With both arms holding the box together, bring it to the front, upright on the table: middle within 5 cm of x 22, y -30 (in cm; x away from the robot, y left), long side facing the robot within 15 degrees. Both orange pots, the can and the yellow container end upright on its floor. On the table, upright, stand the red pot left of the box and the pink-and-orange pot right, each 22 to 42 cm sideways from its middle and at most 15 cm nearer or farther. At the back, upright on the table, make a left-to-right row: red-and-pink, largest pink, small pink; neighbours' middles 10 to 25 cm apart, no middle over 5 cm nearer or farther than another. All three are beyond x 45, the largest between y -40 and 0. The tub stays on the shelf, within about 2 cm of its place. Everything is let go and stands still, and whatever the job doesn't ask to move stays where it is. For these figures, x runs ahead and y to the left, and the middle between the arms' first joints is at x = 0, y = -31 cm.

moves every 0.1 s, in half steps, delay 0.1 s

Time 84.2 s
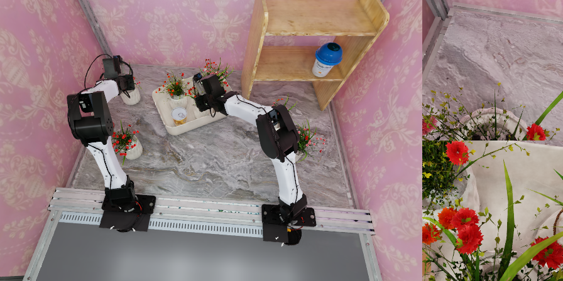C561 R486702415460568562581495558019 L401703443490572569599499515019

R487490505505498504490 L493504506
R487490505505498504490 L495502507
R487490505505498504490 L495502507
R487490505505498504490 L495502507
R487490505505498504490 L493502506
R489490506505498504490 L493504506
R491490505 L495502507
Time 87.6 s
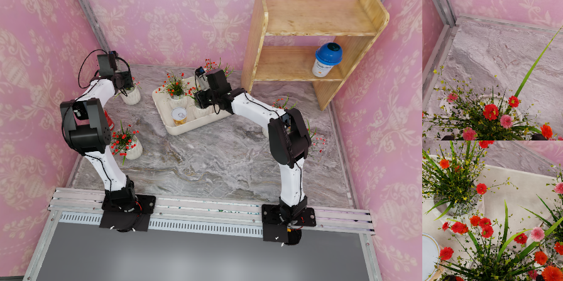C561 R488689411456562564579493561057 L402692437489570570599499516056

R549496467492480473500 L549472447480488496500
R545492467492478473500 L553472442476482494500
R547478466497474472500 L563466434475478493500
R539470471499480478500 L548462444481482494500
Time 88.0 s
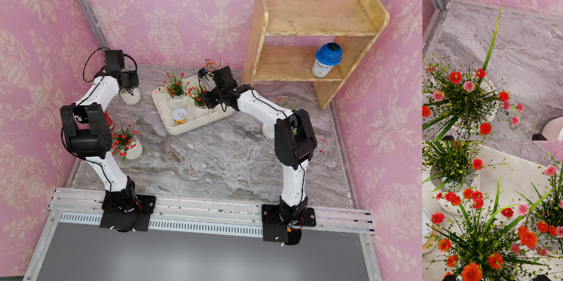C561 R495688408458569559570484569057 L413687430490577563598498518056

R539470471499478478500 L544470438478478495496
R537478470500474474500 L547484431472476494500
R539486469498472473500 L551490426467474495500
R542490468497472471500 L560502426467476495500
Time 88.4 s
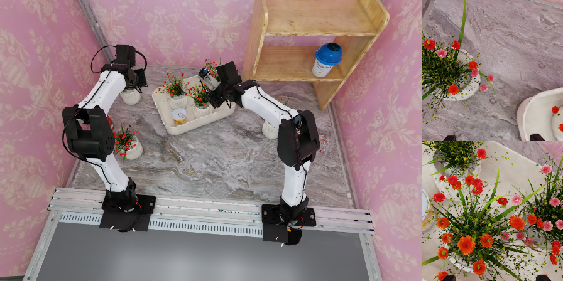C561 R499685408458571556560475576057 L423684424489583555597496525053

R539490469497472471500 L557522422467474497500
R538490468499472471500 L552542420464474498500
R530494470497478477500 L535540434470478500500
R533500469494478478500 L529544443475480502500
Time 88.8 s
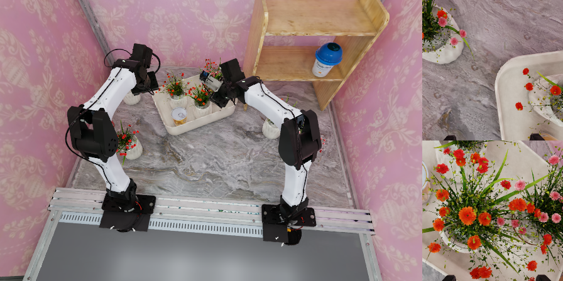C561 R504686407460575553546466582057 L435685415490589544595495532053

R533498469497476477500 L529550447480482502500
R534498471498474475500 L535562443481484505500
R532500472496480479500 L529562447481488505500
R535502469496474474500 L512542462486490507500
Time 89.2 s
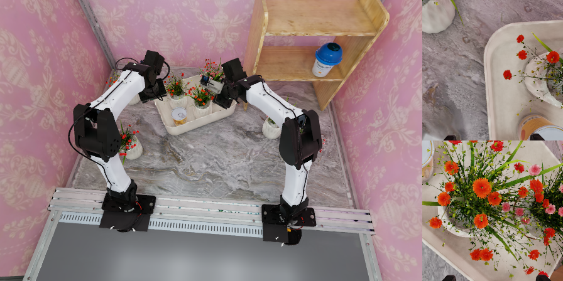C561 R507687406462578550534461586057 L442692408490593536593495537053

R538508468496468468500 L494520478492490508500
R545514467497462462500 L487512484494492508500
R547522466497460457500 L486512483494494508500
R550532465494458454496 L487512484492494508500
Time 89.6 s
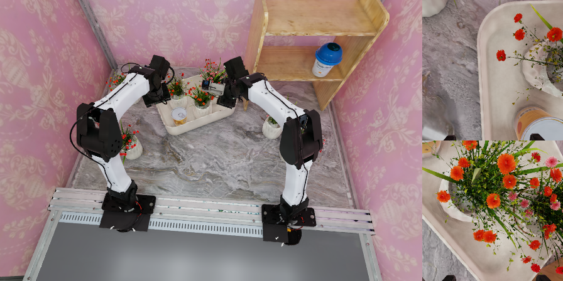C561 R511687405465580548515455588057 L444694407490593534592495539053

R554536465495458452495 L488510482492496509500
R554538466493462451500 L487510484492496509500
R551542467491466455500 L487510484492496509500
R546540470490472459500 L487510484492496509500
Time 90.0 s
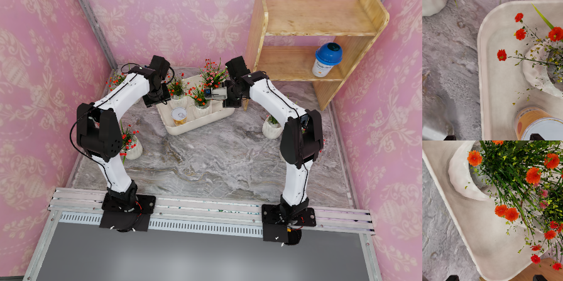C561 R515688404470584545489450586053 L444694406490593534592495540053

R539534471487480468500 L487510484492496509500
R538532473488484471500 L487508484493496510500
R538530473488484473500 L487508484493496510500
R540530472488484471500 L489508484492496508500
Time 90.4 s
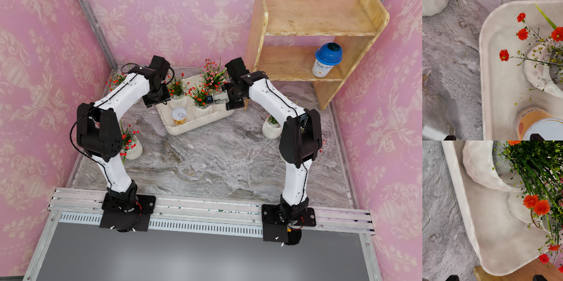C561 R518690403475587543473451583053 L444695406489593534592496540053

R541534470487484470500 L491508485493498506500
R539534471486488472500 L491508485493498506500
R534532471485492478500 L493508486493498506500
R530530471484496482500 L493508486493498506500
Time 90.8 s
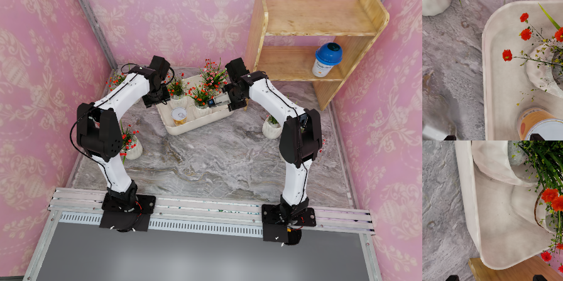C561 R520691404479588543463452579053 L443695406488594534591497541053

R528528471482500486500 L493508486493498506500
R528528471482502486500 L492508488493498506500
R527528472483502488500 L492508488493498506500
R527526472483502488500 L492506488496498505500
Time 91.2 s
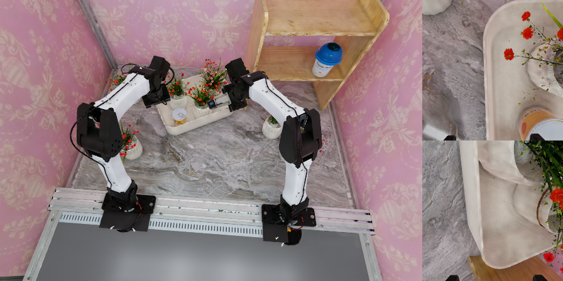C561 R521691403479588543460452579053 L443695406488594533591497541053

R524526473483502488500 L493504491496498505500
R524526473483502488500 L493502491
R523526471483502488500 L493502491
R523524471483502488500 L495502491
R523524473483504488500 L495502491
R523524471483504488500 L494502493
R523524473483502488500 L494502493
R523524473483502488500 L494502493
R523524473483502488500 L494502493
R523524473483502488500 L494502493
R523522473484502491500 L494502493
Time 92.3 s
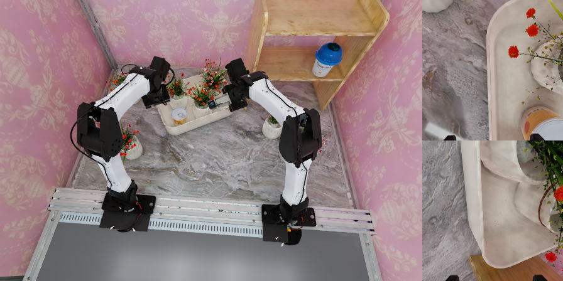C561 R521691404480588543460453579053 L443695405487594532591499541053

R523522473484502491500 L495502496
R523522473484502491500
R523522473484502491500
R523522473484502491500
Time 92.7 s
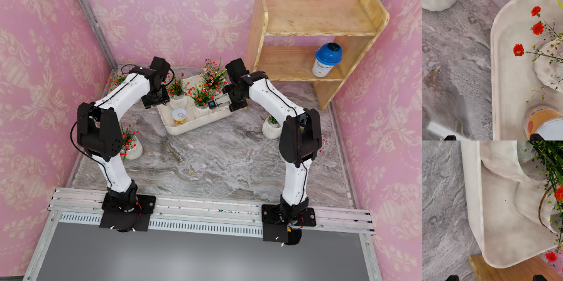C561 R521691404480588543460453579053 L442696405486594531591500542053

R520522474484502491500
R517518477486502492500
R511516481490502493500
R508512486493502495500
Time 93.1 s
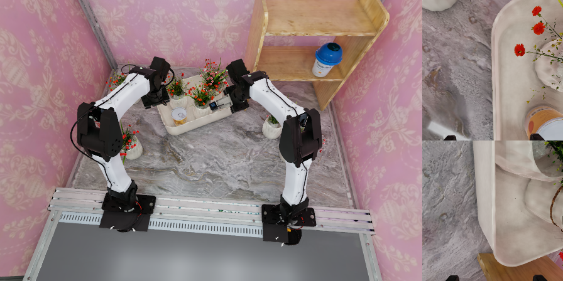C561 R523693402482590539459457581053 L442696404486594531591500542053

R507510490493502495500
R507510490493500495500
R503534499486500492500 L497528512
R500556511477500488500 L492554523
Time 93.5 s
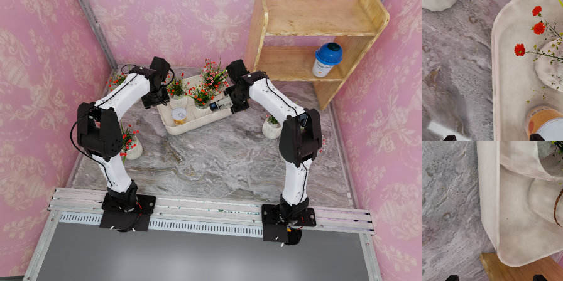C561 R523693401483591538459458581053 L442696405486594531591500542053

R498562514473500486500 L493568527
R501572513473500486500 L489574535
R503566503477500488500 L490564539505502498500
R502558501481500489500 L491554542508502497500
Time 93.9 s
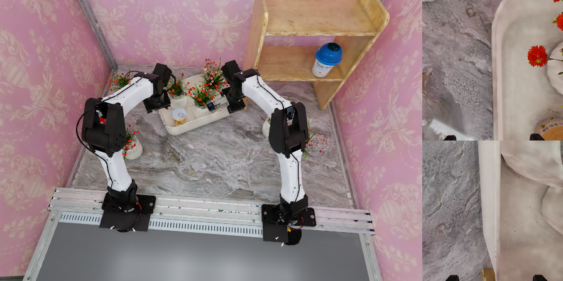C561 R522703406488595529457468585053 L441707407484595527590503542053

R503542497486500492500 L495536533508502497500
R503534497490500493500 L496530529508504497500
R503528497493500495500 L498526525506504496500
R503528499 L497528523503504497500
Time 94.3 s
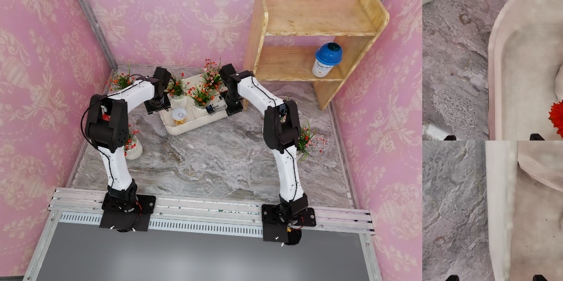C561 R522711407490597524457474586053 L439713410484594529590502543053

R502528501 L497528518
R502526501 L498524514
R502528501 L497520512
R503530499 L497520512
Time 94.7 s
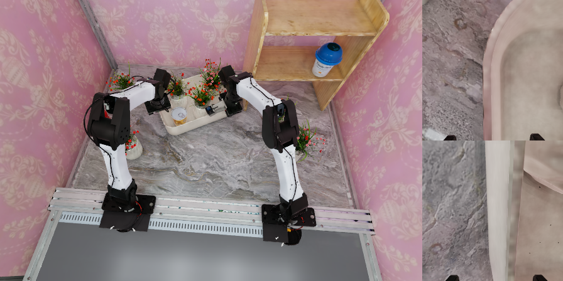C561 R521713408490597523457475587053 L439717413484594530590502543053

R503532497 L497522512
R504530495 L498522510
R505526493495500496500 L499516508
R506520492495500496500 L500510504
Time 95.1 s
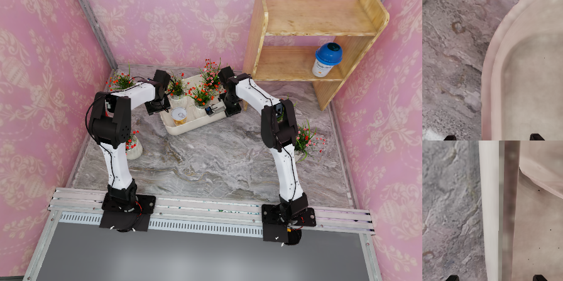C561 R521716409490597524457474586053 L438720414483594530590502543053

R507518490495500496500 L502506505
R507518488493500495500 L503506503
R507518488493500495500 L501506503
R507516488493500495500 L502506501
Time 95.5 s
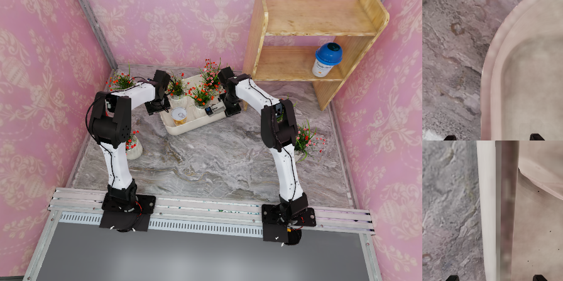C561 R520716409490596524457474586053 L438720414484594530590502543053

R507516488493500495500 L502506501
R507516488493500495500 L502506501
R507516488493500495500 L501506503
R507516488493500495500 L502506501
R507514490495500496500 L502506501
R504510491 L502506501
R503506493 L502506501
R503504493 L501506503
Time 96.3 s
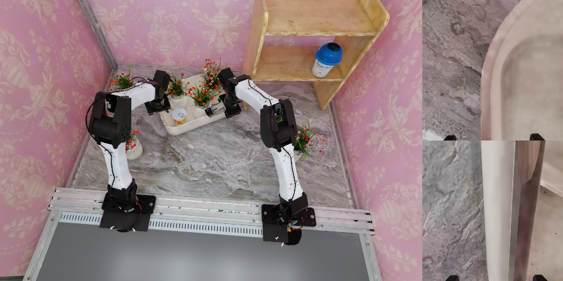C561 R521717409491597524457475587053 L438720414484594530590502543053

R503504493 L501504503
R503504493 L504502502
R503504493 L504502502
R503504493 L504502502
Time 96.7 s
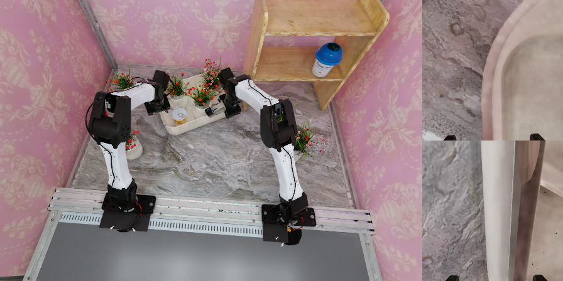C561 R521717409491597524457475587053 L438720414485594530591501542053

R503504493 L504502502
R503504493 L504502502
R503504493 L504502502
R503504493
R503504493
R501504492
R502504494
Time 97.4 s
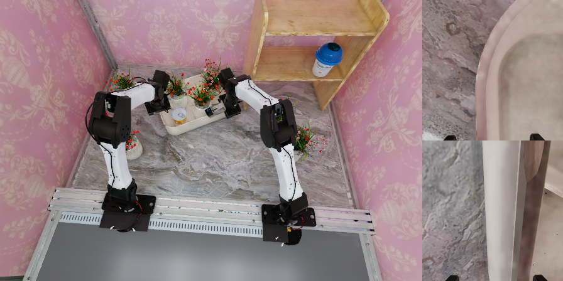C561 R521718409491597523457475587053 L438721414486594531591500541053

R502502494498500499460 L498500499500500500460
R502502494498500499460 L498500499500500500460
R502502496498500499466 L500500500500500500466
R503500497499500497486 L501500498500500500485
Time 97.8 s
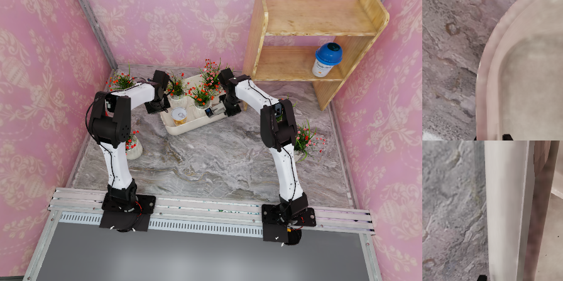C561 R521718408490597522456476586011 L439721415487594531591499542011

R503502497498502499492 L498500495498500504493
R499502502500498500493 L488502488497500512495
R499502502500498500493 L487502486495500511495
L487502486494500513495
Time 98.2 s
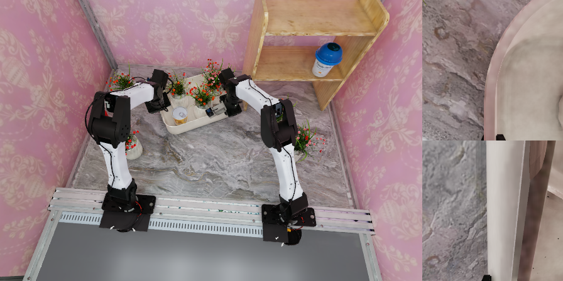C561 R522718408491597522457477587008 L440720417491594533591494541005

L487502484494500513495
L487502484494500513495
L487502484494498513495
L487502484494498513495
L487502486494498513495
L485502485494498513495
L485502485494498513495
L485502485494498513495
L487502486494498513495
L487502484494498513495
L484502487497498512495
L483500488497498512495
L484502487497498512495
L485502485495498511495
L484502487495498511495
L485502485494498513495
L485502485495498511495
L484502487497498512495
R497500501 L483502488497498512495
R497500501 L486502487497498512495
R497500501 L485502485495498511495
R497500501 L485502485494498513495
R496500500 L485502485494498513495
R497500501 L484502487495498511495
L483500488497498512495
R497466501 L483474488497498512495
R497430501 L486448487497498512495
R488400482502500501493 L478424475497500512495
R476366475510500502495 L469398467499502513495
R469358461517502505500 L462392456502502512496
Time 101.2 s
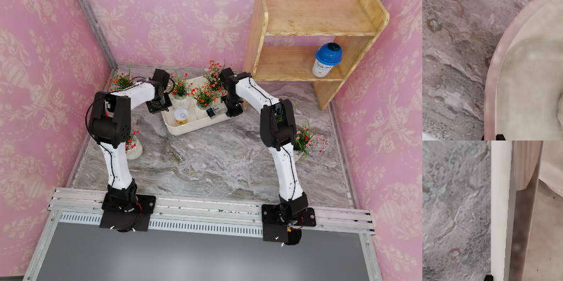C561 R523716404494599513458486590005 L442719414492595530592495539005

R470350448524506506500 L465386450506504511496
R480362472529506504496 L472400468511504509496
R488372497536504502496 L480414487517502507496
R491384496538504503496 L484422491520504509496
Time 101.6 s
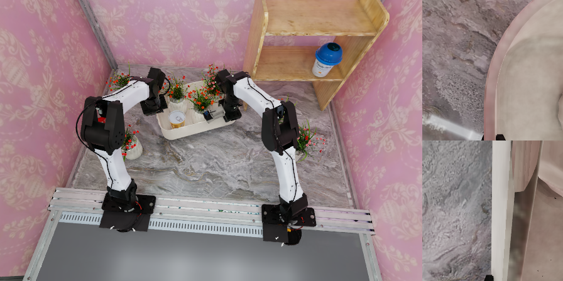C561 R520710391494600505461493592005 L439713404492597522593499537005

R492392477540508502496 L488426482523506508496
R492388479542508503496 L491426481523506508496
R495392476542510503496 L493424480524508506496
R499402478545510502496 L497428486527508507496
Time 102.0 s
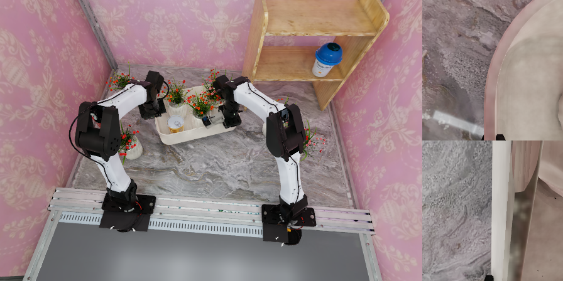C561 R520708381494600503465495594005 L439711397494598521595499533005

R500410480545510502496 L499438487525508507496
R502416475545512502496 L504442485526508505496
R505420474545512502496 L507442488526510505496
R503422477545512502496 L509442489526510505496
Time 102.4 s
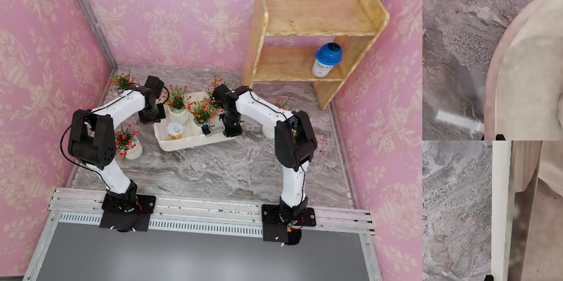C561 R520706368495600504471495596005 L441710390495598522596499526005

R506424476546512500496 L512444488525510502496
R507428475546514500496 L516446489525510502496
R508434477544514499496 L516448489525510502496
R509438473542514498496 L518452488523510501496
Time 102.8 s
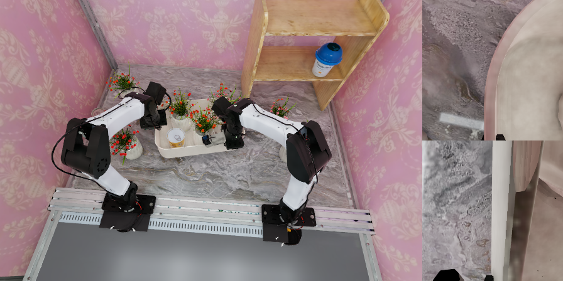C561 R522706355496600505479494598005 L444710383498597523598498518005

R511442474542514498496 L523452488524510499496
R511444481542514498496 L521454492524510499496
R512446477543514497496 L524454491522510499496
R514450473541516496496 L528456490522510499496
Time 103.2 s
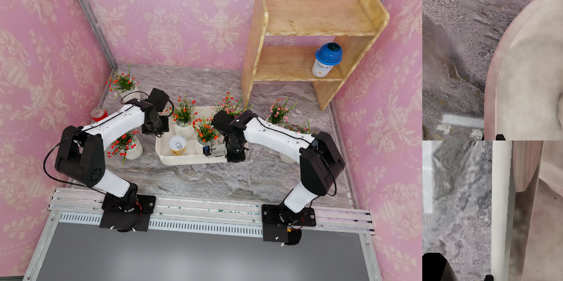C561 R523705342497600507487493599005 L448709376500597524599497510005

R514452488541512496496 L523456497520508498496
R514464487539514495496 L527468494520508498496
R513478484539514495496 L529478493519508497496
R513478499539510495496 L523478497519506497496
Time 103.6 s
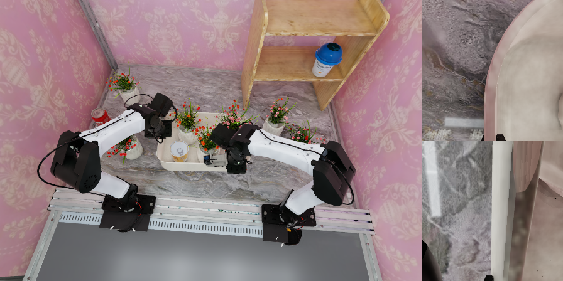C561 R524705331498600508496492600005 L453710372503597525600496502005

R514488502539510495496 L524486499519504497496
R513496510540508493496 L523490503519504495496
R513494516539506495496 L519486506519502495496
R509496525539504495496 L513488510519500497496
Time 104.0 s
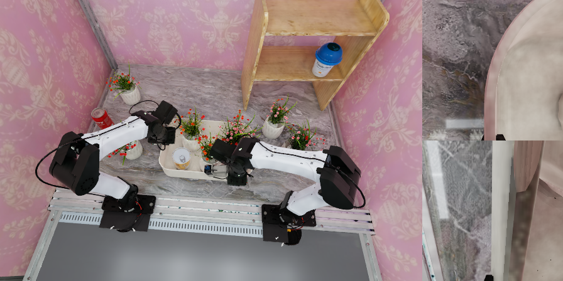C561 R525710322499600508502492600005 L456714367505597525600496495005

R509496534540504493496 L512488518519498495496
R508500536538504492496 L511490520519498495496
R509490541535502493496 L508482521517498496496
R508488543535502493496 L508482523517498496496
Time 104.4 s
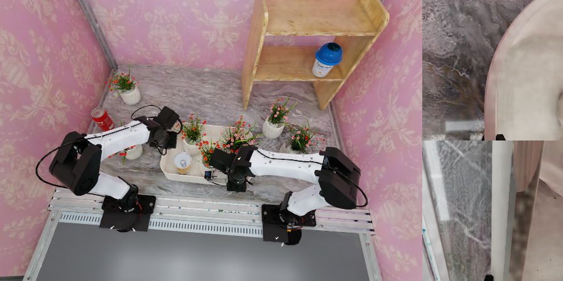C561 R525714319500599510504490599005 L458718366506596526600495493005

R508490543534502493496 L508484523516498498496
R507492540533504495496 L508488521514498497496
R504492537531504494496 L507490518513498499496
R504494532528504495496 L506490516513500499496
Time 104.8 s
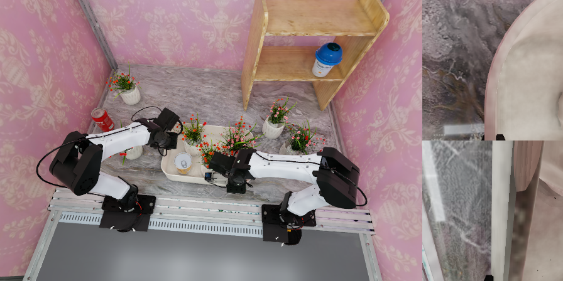C561 R525716319501599513504487599005 L458720366507596527600494492005

R503494529526504496496 L505492513511500500496
R503494529525504498496 L503492512511500500496
R501490529523504497496 L502488512508498501496
R500490530523502497496 L502488512508498501496
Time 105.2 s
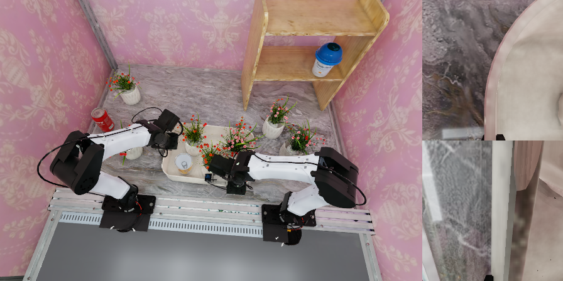C561 R526717319502599515505484599005 L459721367509595529599494491005

R500490530522502499496 L502488512508498501496
R500490530522502499496 L502488512508498501496
R500490530522502499496 L502488512508498501496
R500490530522502499496 L502488512508498501496
R500490530522502499496 L502488512508498501496
R501490529522502499496 L502488512508498501496
R501490529522502499496 L502488512508498501496
R501490529520502498496 L500488511508498501496
R500490530520502498496 L500488511508498501496
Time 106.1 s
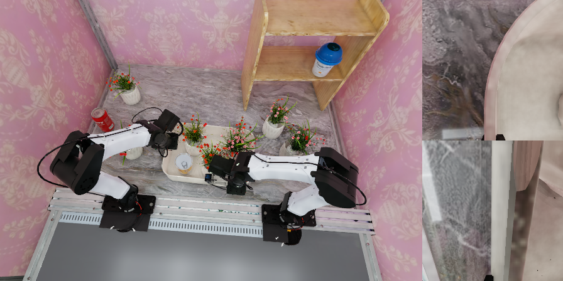C561 R526717319502599516505484599005 L459721367509595529599494491005

R500490530520502498496 L500488511508498501496
R500490530520502498540 L500488511508498501540
R500490530520502498540 L500488511508498501540
R501490524518502499528 L503490508505498498528
R499492517511502500500 L506492502
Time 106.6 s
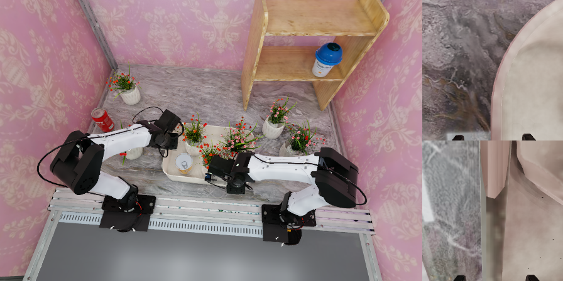C561 R526717321503598521504478598044 L458720368505594532600497492043

R501494513508504501500 L509494499499500493500
R500494511506504501500 L510494498499502493500
R501494509506504501500 L510496498497502492500
R501494509504504502500 L511496496497502492500
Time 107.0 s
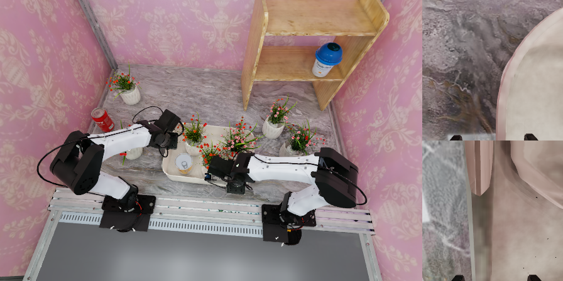C561 R526717322503597523504476597045 L457720369504594533600498493045

R500448500504504502500 L508452482497502492500
R498400488 L505410467497502492500
R506358496507508505500 L514374458497506492500
R507336503509514515500 L517366451496508494500
